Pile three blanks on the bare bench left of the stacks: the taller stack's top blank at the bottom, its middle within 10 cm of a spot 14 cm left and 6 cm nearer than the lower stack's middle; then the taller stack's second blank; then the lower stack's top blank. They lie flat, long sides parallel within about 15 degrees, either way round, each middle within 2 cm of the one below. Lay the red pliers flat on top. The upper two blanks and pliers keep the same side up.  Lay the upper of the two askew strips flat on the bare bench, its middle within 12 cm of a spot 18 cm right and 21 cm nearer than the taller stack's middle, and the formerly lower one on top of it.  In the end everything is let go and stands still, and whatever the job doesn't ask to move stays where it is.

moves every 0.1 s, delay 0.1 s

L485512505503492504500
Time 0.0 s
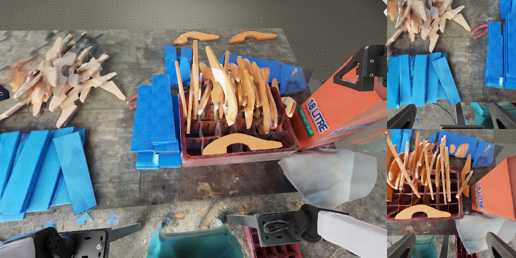C564 R587565311497587550600501505092 L408570298496590543600500508092

L470525510506485509500
L465549502502477508500
L464559495499472508500
L471566496498472506500
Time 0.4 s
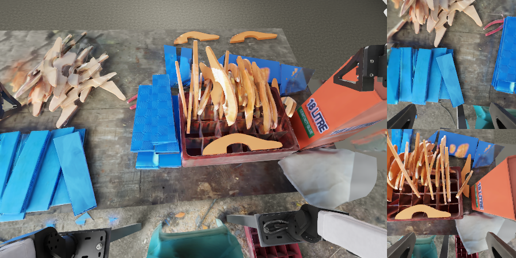C564 R587565311497587550600501505092 L403584297489592537598504519092

L477570501497473505500
L484573508496477504500
L490577513495481504500
L497580511492488502500
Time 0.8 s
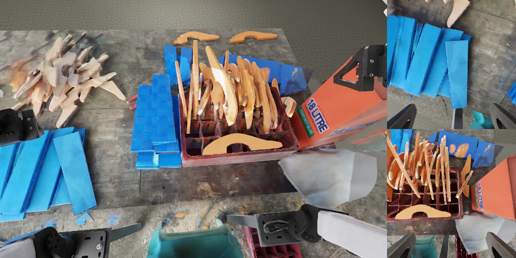C564 R587565311497587550600501505092 L398614293479596519590511542092

L501579505491493501500
L501563500494496501500
L501551498496498501500
L502537492495499501500
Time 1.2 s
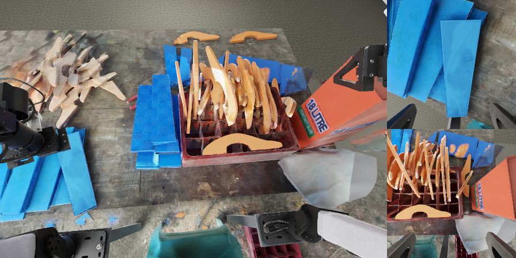C564 R587565311497587550600501505092 L399636291480598506588515545092

L503531485493499500500
L503519487494499501500
L502510491496499501500
L501504496
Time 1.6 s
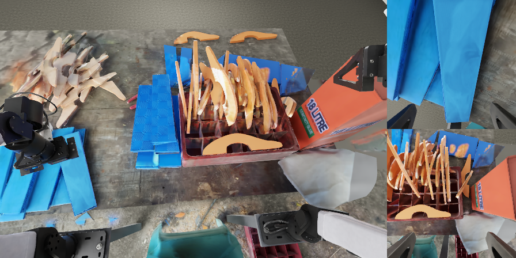C564 R587565311497587550600501505092 L400645288481598501588516544092

L501503496
L501503495497500501500
L501503494497500501500
L501503494497500501500
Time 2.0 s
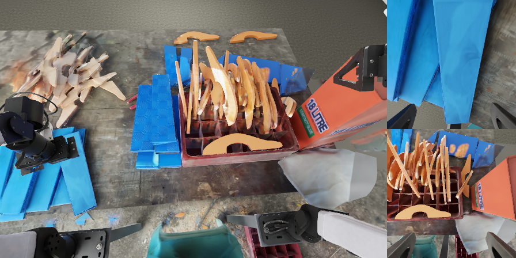C564 R587565311497587550600501505092 L400645289481598501588516545092

L501502495
L501502496
L500501498
hold
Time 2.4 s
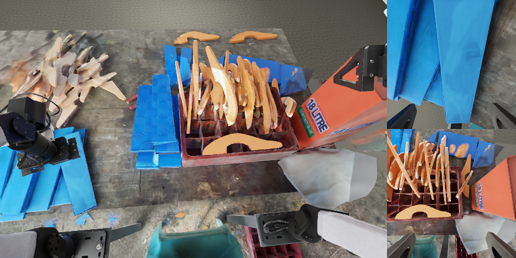C564 R587565311497587550600501505092 L400645288480598500588518544092

hold
hold
L496511515506500502500
L492523531513501504500
L495536524509501503500
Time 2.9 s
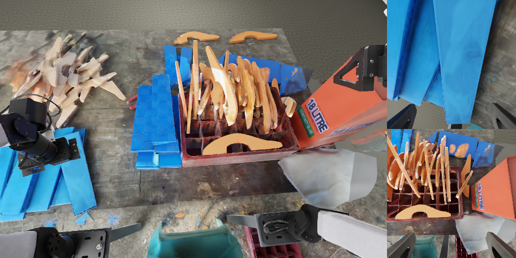C564 R587565311497587550600501505092 L400647288480598500588518544092

L498540516505501502500
L501535502500501500500
L503530492496500499500
L501517495
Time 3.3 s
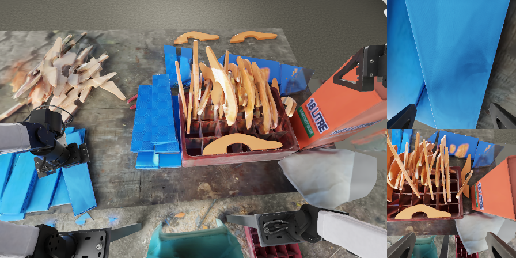C564 R587565311497587550600501505092 L400661288479598498588519543092

L500507501
L499501506
L499499506
L499499505
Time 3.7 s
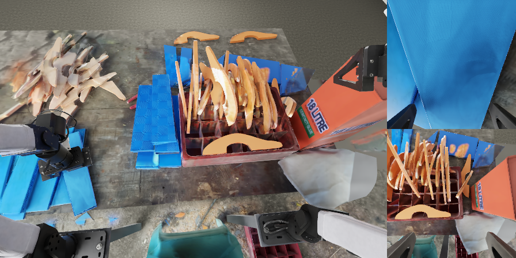C564 R587565311497587550600501505092 L401664287480598496588520543092

L499499504
L499499504
L500500503
L500500502
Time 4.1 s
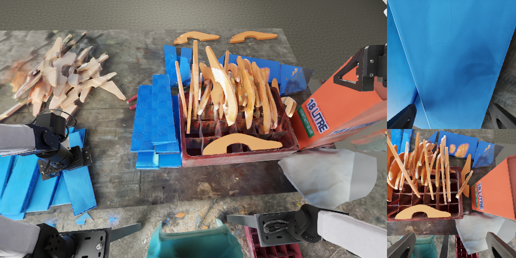C564 R587565311497587550600501505092 L401664287480598497588519543092

hold
hold
hold
hold
L500500500500500500460
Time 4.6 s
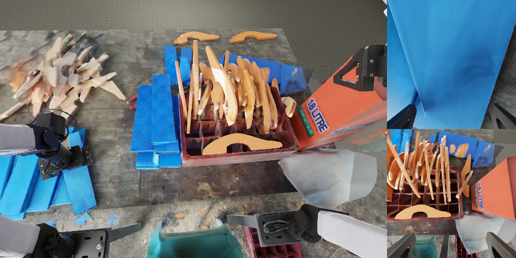C564 R587565311497587550600501505092 L401664288480598498588519543092

L500500500500500500460
L500500500500500500460
L500500500500500500460
L500500500500500500460
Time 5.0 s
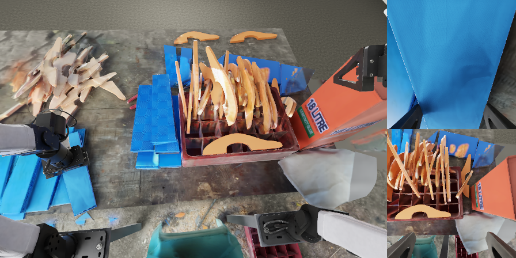C564 R587565311497587550600501505092 L401664288480598498588519543075

L506485477489505496490
L512470454477509493490
L516450456478513492490
L517436466483516492490
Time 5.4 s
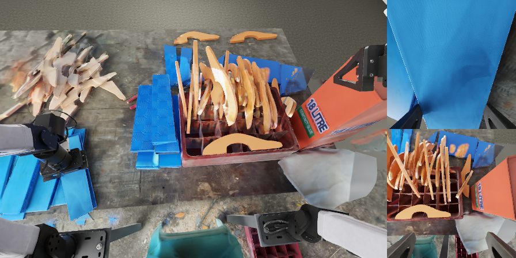C564 R587565311497587550600501505092 L402659280482598487590521537075

L528430488493523493490
L540432498498529493490
L560443500499538492490
L570453499499544492490
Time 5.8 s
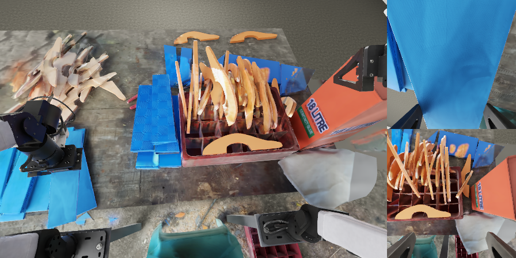C564 R587565311497587550600501505092 L412639283481598494597520512075

L577465494496548491490
L577472491494550491490
L575476488492550492490
L574477486492551492490
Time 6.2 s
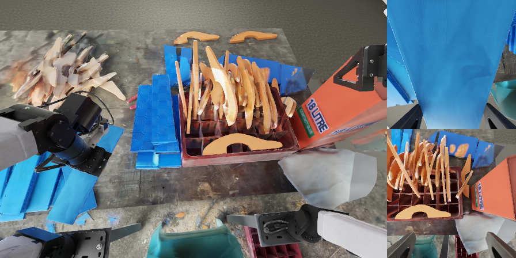C564 R587565311497587550600501505092 L438631283485599502590514460075

L574478484490551493490
L573480481488551495490
L573481480487549496490
L572480479487547497490
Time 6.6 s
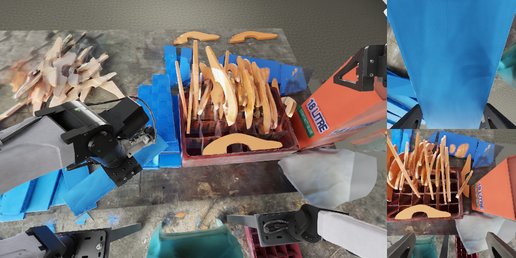C564 R587565311497587550600501505092 L464625280491600503557508418075

L572479479488539499490
L571478480489532500490
L581481486494521497490
L590483493497513494490
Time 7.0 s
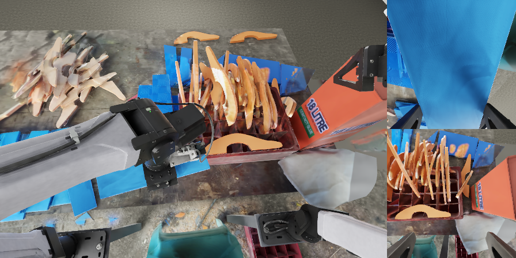C564 R587565311497587550600501505092 L488621278493600501527503404075

L600499498501509489490
L606514501502506486490
L589540499501504487490
L577557500501503488490
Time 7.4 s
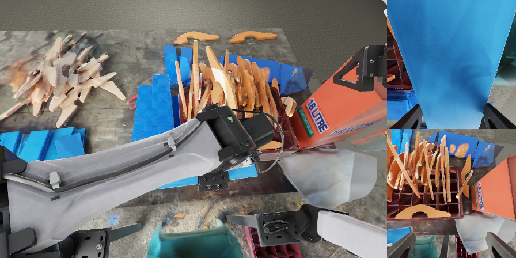C564 R587565311497587550600501505092 L523625278504600506513506401075

L548570497498502493490
L531575496497501497490
L517568495496501498490
L504564492495500501490
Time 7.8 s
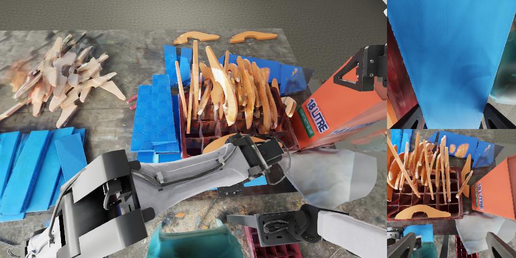C564 R587565311497587550600501505092 L533649277503600506511505401075

L500552492495500501490
L500542492496500500490
L501532493496500500490
L500528492496500500490
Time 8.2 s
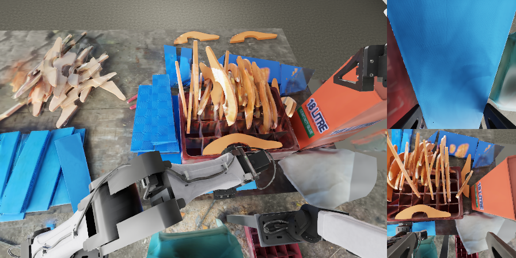C564 R587565311497587550600501505092 L531663276499600504511504401075

L498524492496500501490
L495521491495500502490
L496515492495500501490
L497511493496500501490
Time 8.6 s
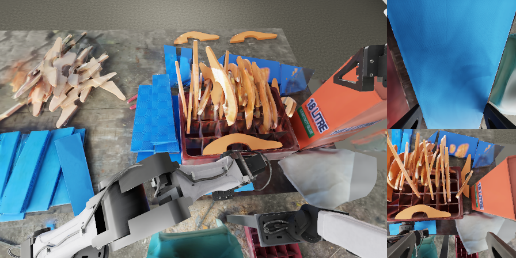C564 R587565311497587550600501505092 L530668275498600503511504401075

L498508493496500500490
L498507493496500500490
L497507493496500501490
L497507493496500501490
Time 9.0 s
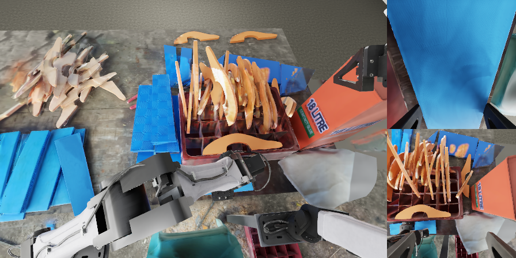C564 R587565311497587550600501505092 L530669275498600503511503401075

L498506493496501501490
L498505495497501501490
L499502497
hold
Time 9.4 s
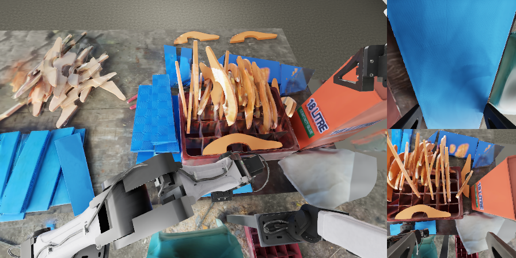C564 R587565311497587550600501505092 L530671274498600500511501401075

hold
hold
hold
L499499500500500500517
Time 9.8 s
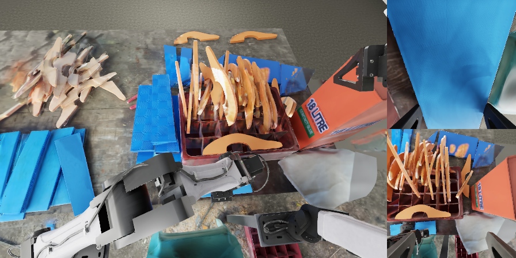C564 R587565311497587550600501505092 L530671273498600500511500401075

L499500500500500500517
L499500500500500500515
L499501500
L490487496498500504500
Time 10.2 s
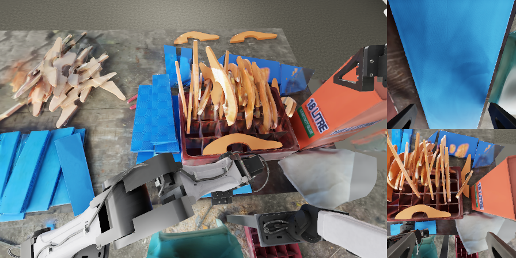C564 R587565311497587550600501505092 L530671273498600500511500401090

L480473492496500509500
L488451495499501502500
L502429501503501493500
L494418500506500487500
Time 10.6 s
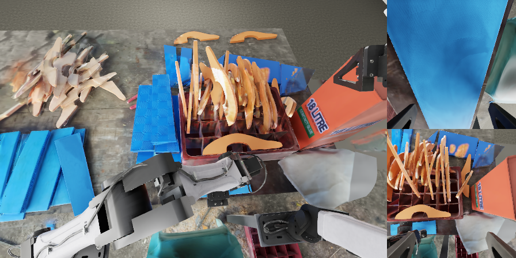C564 R587565311497587550600501505092 L525666271491600497511498401090

L476419495506500486500
L446441489505489492500
L433462489505479495500
L422479492506468498500
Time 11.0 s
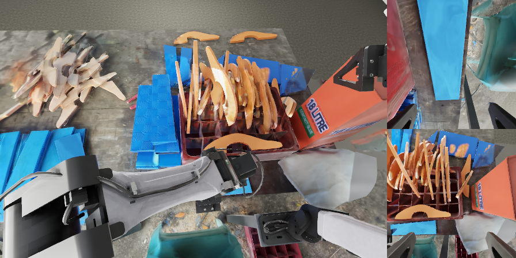C564 R587565311497587550600501505092 L512647267497600500514500401090

L418486496507460500500
L419488503509455500500
L421489507511453501500
L426491512512454501500
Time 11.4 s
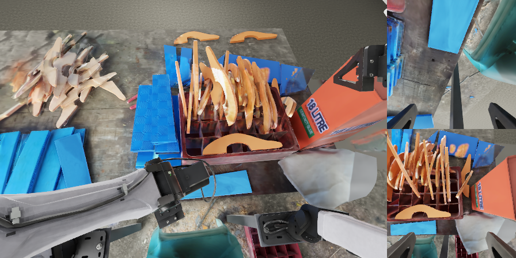C564 R587565311497587550600501505092 L479644260490599498551504414090

L429493514512455502500
L433494518512456502500
L434494520512458502500
L435494523512459503500
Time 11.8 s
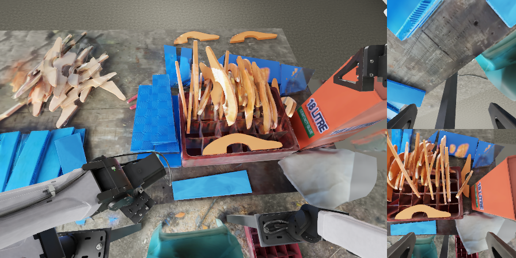C564 R587565311497587550600501505092 L459644262488599500579510440090

L434495526512460503500
L434496529512460504500
L433496531512461504500
L433495535512462504500
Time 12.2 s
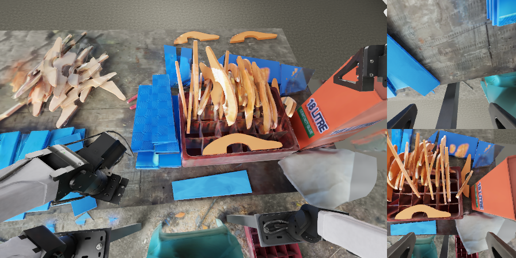C564 R587565311497587550600501505092 L439643269485599500597514481090

L432495539513463505500
L430496542511468505500
L430496546509473506500
L436496551511481506500
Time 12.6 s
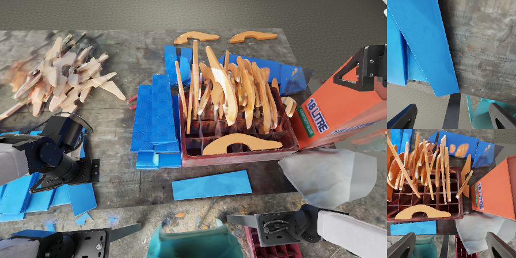C564 R587565311497587550600501505092 L418644276484599496595517525090

L443496551512487506500
L459501534508493506500
L470506519503495505500
L481503510502497504500
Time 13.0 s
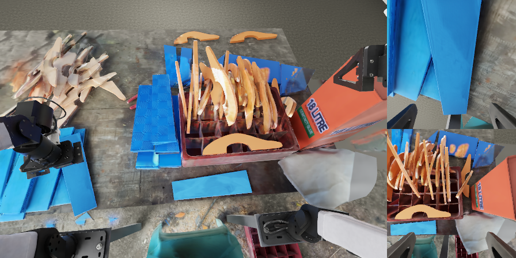C564 R587565311497587550600501505092 L404647285483599496590517541090

L484498510503498504500
L486493513505499505500
L487492514506499505500
L487492513505499505500
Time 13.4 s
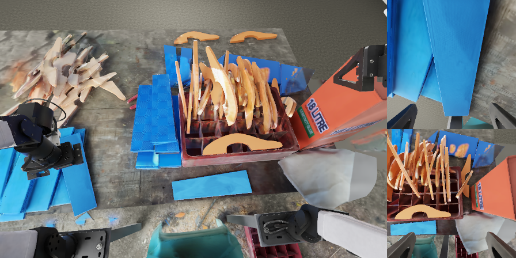C564 R587565311497587550600501505092 L403649284484599494590517541090

L487492513505499505500
L488493511505499505500
L492495507503499504500
L495497503502500502500
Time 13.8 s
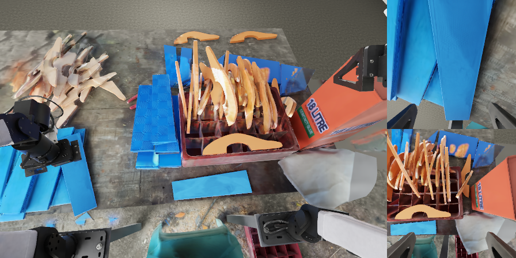C564 R587565311497587550600501505092 L400648287481598497589519542090

L498497502
L499497502
L500498501
L500498501
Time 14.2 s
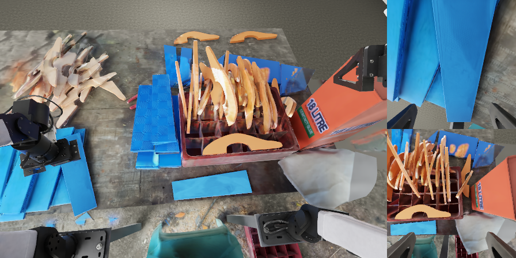C564 R587565311497587550600501505092 L400648287480598497588519542090

L500498501
hold
hold
hold
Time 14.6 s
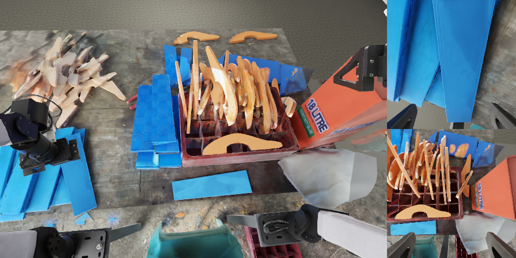C564 R587565311497587550600501505092 L400647288480598498588519542090

hold
L498509513506500501500
L494518525512500503500
L495530522510500503500
L499541508504500501500
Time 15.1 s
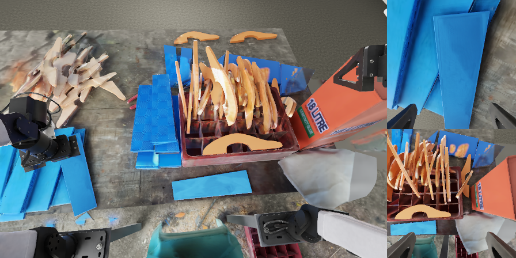C564 R587565311497587550600501505092 L398648294477597508588517544090

L503546492497500499500
L505545485494500498500
L506539480492500498500
L508535475490500497500
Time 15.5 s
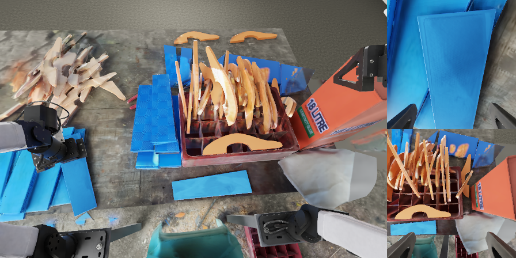C564 R587565311497587550600501505092 L398659293478597506588518544090

L507525477491500498500
L506517481493500498500
L505513484495500498500
L505512485495500499500
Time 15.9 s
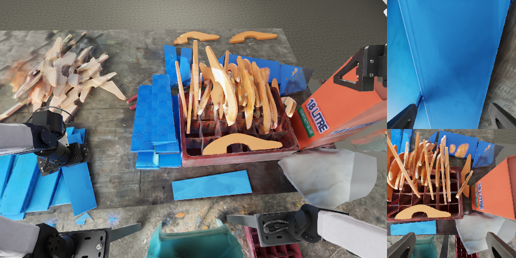C564 R587565311497587550600501505092 L399663291479598502588518543090

L505512484495500498500
L505512483494500498500
L505510485495500499500
L504506491497500499500
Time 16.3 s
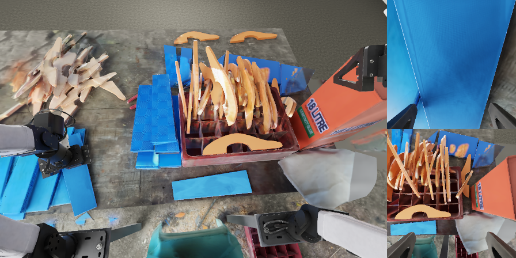C564 R587565311497587550600501505092 L400665288480598499589519542090

L502503496
hold
hold
hold
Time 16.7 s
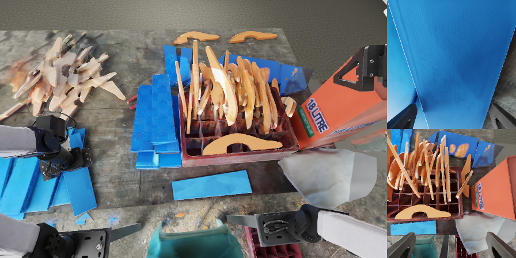C564 R587565311497587550600501505092 L400666287480598498589519542090

hold
L501500500499499500460
L500500500499499500460
L500500500500499500460
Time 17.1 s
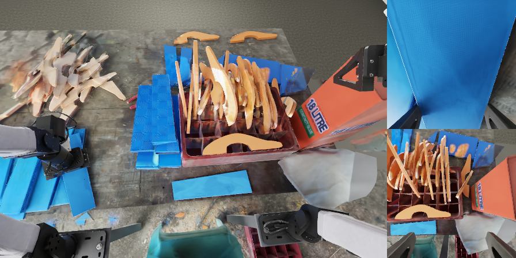C564 R587565311497587550600501505092 L400666287480598498589519542077

L500499501500499500460
L500499501500499500460
L507484477488505496490
L514469454477511492490
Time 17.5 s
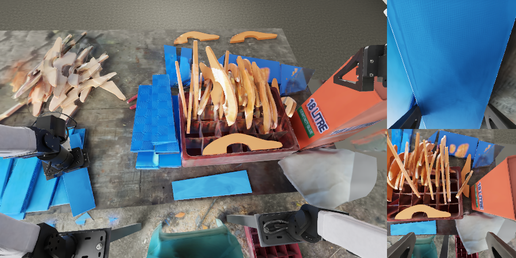C564 R587565311497587550600501505092 L400666287480598498589519542077

L516449454477517491490
L515435466482521491490
L517427484490525491490
L522426490494527491490
